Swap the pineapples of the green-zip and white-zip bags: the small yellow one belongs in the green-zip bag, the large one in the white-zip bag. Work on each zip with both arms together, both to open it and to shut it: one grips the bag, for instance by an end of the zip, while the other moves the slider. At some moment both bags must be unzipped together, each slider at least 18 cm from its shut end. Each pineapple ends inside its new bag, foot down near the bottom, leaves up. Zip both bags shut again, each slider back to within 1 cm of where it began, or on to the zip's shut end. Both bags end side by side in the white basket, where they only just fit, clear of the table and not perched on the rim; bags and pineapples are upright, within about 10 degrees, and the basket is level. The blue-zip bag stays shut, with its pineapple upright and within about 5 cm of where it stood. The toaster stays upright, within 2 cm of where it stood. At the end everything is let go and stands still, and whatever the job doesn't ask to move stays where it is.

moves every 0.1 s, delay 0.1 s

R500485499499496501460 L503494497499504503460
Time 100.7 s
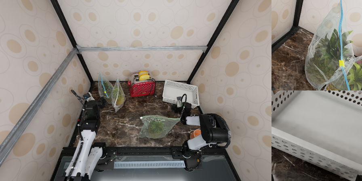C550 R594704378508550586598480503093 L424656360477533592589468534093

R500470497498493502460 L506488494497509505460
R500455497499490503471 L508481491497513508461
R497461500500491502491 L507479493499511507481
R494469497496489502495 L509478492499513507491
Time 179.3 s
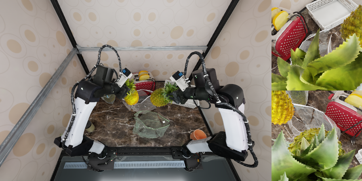C550 R544611337447567552571500571055 L486613347560562550564500423047

L496498495
L496498495
L496498495
L497497497
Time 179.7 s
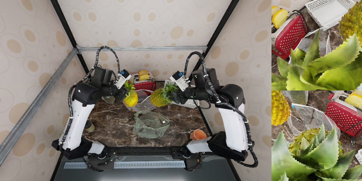C550 R544611337447567552571500571055 L485613344560562550564500423047

L499497500
L500497502
L501498503
L501498503
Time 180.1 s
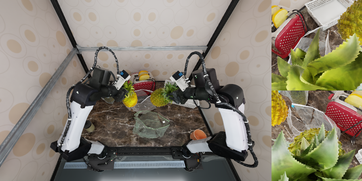C550 R544611337447567552571500571055 L484613343560562550564500423047

L500498504
L500498504
L501498503
L501498503
L501498503
L501498503
L501498503
L501498503
L500498503
L500497502
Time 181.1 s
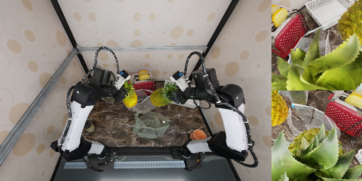C550 R544611337447567552571500571055 L484613343560562550564499423047

L500497501
L500498500
hold
hold
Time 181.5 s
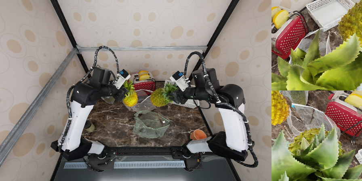C550 R544611337447567552571500571055 L484612344560562550564500423047

hold
R487500509501498501490 L512501491500504501490
R475500517501497501490 L525502482499507502490
R464500526502495502490 L535503475498510503490
R469498522503496503490 L526503482498507502490
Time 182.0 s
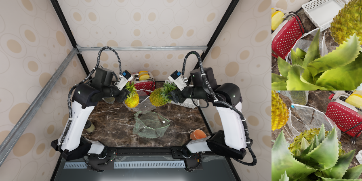C550 R541612339447567551570500572055 L489612340563562547560501420047

R469496522504496504490 L523505484498505503490
R467492520505495506490 L525507482497505504490
R460492524505494506490 L533506475497508504490
R466494520504495505490 L524506481497505503490
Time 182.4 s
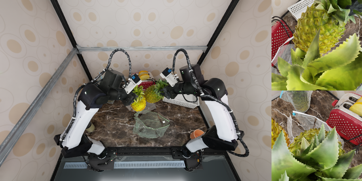C550 R533613347445566551567500574055 L499612334566563541551501414047

R465493519504494505490 L521508482497504504490
R464491518505493506490 L523508480497505505490
R458489521505492507490 L530507476497507505490
R465492516504493506490 L522508481497506505490
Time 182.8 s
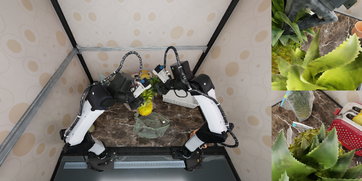C550 R523613354442564550565500576055 L509612327569564534543501410047

R467501515503491503490 L520514482497506506490
R470506513502488501490 L522517480497508506490
R471505512502488501490 L522516479497508506490
R476517511500485498490 L518527484498512506490
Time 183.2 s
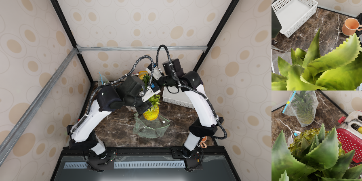C550 R515615361438563547560500580055 L518615321569567527535501406047

R483529507497482494490 L511537492498513506490
R488528503497483494490 L505537494499513506490
R491533503496482492490 L503534495500516503490
R491536500495481491490 L503529494502518500490
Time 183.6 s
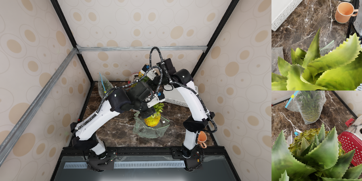C550 R510623365437567538550498587055 L522628319565575516525499403047

R492534499495482491490 L501527493502518499490
R493538498495480492490 L502529492502520498490
R494541497495479492490 L502531492502523497490
R496537495495480493490 L501529492502522497490
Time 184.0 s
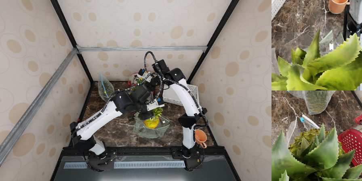C550 R508633368438574527537497593055 L523640320564576507512499401047

R495542496495479493490 L502530491502523497490
R494547496494477493490 L503531489502523496490
R495543494494478495490 L502530489501522496490
R498545494494480492490 L503532490501519496490
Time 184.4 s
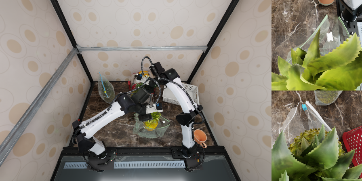C550 R508644370441579516520495598055 L523653320564577496494499400047

R501548493494482489490 L505533491500517496490
R502545492494484488490 L506534491500515497490
R504548493494487485490 L506537492499512497490
R507550493494490483490 L508539493499510498490
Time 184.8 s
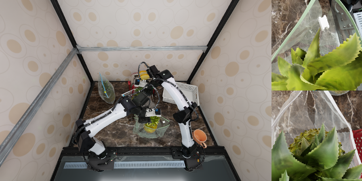C550 R507656371447584507505496600055 L524663320564576489481501402047

R508545493496491483490 L507538493498508498490
R508541491496494484490 L506535494498507499490
R506539489495495485490 L505530493498505499490
R505537489494496487490 L503526493497505500490
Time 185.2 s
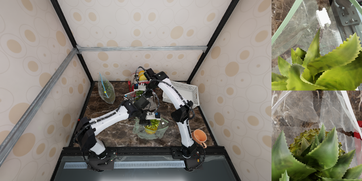C550 R509666373458590505499495600055 L526674320565575487477503403047

R504532490495497489490 L502523492497504500490
R504529490494498490490 L501519491497504500490
R503526490494498492490 L499519490497504501490
R502523489494498494490 L499518490496504501490
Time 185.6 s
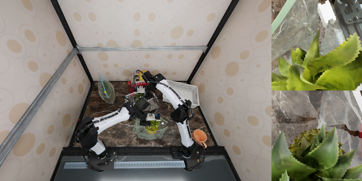C550 R510672373465593504498495600055 L527678321566574487477504403047

R503524489494498495490 L498519490496504501490
R503522488494498496490 L497520489496504502490
R503517487495498497490 L497520489496504502490
R503510486495498498490 L497517489496504502490
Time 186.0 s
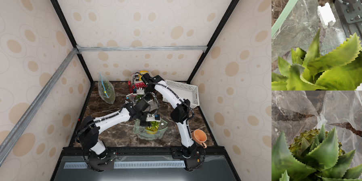C550 R510678374468595504498495600055 L528681321566574487476504403046

R503504485495498499490 L496515489496504502490
R502505485495498498490 L496512489496504502490
R502505485494498498490 L496511488496504503490
R502505486494498498490 L495511488495504503490
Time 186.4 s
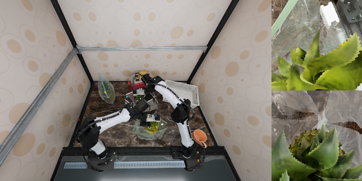C550 R511679374467594504498495600055 L528682321567573487476505403046

R502505486494498498490 L495512488495503503490
R502505486494498498490 L495511489495503503490
R502504487495498498490 L495509490495502503490
R502504487495498498490 L496505493497501502490
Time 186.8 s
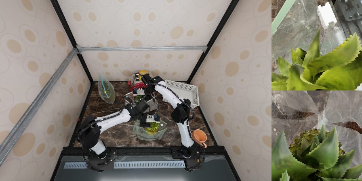C550 R511679374467594504498495600055 L528684320566574485475503403046

R502504488495499499490 L497503495498501502490
R502504489495499499490 L497502497
R502503491495500499490 L499500498
R501503493496500499490
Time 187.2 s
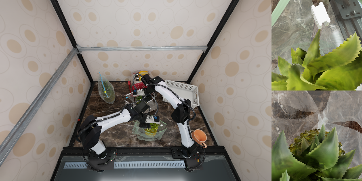C550 R511679372468595503496496600055 L527685319565574483473501404046

R501503494496500499490
R501503495497500499490
R500502497
R499502500
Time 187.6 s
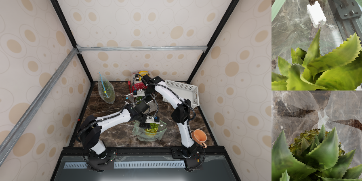C550 R511680371469595500496498600055 L527685318565574482473500404046

R498501502 L500499502
R497501503 L500499502
R497501503 L500499502
R497501504 L500499502
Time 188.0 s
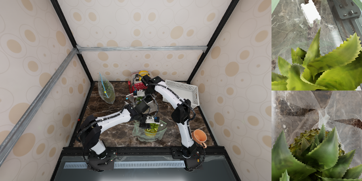C550 R512680370470595498496500600055 L527685318564574482473500404046

R497500504 L500499502
R497500504 L500499503
R497500504 L500499502
R498500504501500501521 L500499502501499500523
R498500504501500501521 L500499502501499500523
R498500504502500501519 L500500502501499500520
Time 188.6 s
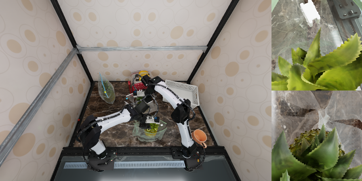C550 R511680370469595498496501600057 L527685318564574482473500404048

R501498506503501500500 L501499502
R503497507504501499500 L501499502
R503497506504501499500
R499478505503501506500 L500482500
